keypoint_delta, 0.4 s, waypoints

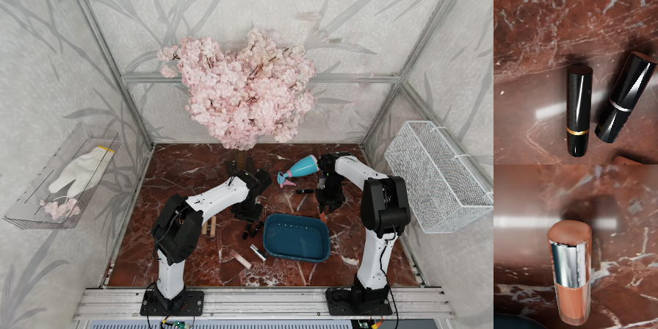R 315 826 434, 0 96 -28, 100 0 0, 31. L -3 797 380, -1 100 0, 94 1 -33, 29. Camera 889, 0 77 63, 100 0 0

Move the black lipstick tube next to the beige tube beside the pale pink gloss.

R501483497502501507493502507 L500500500499500499499500499
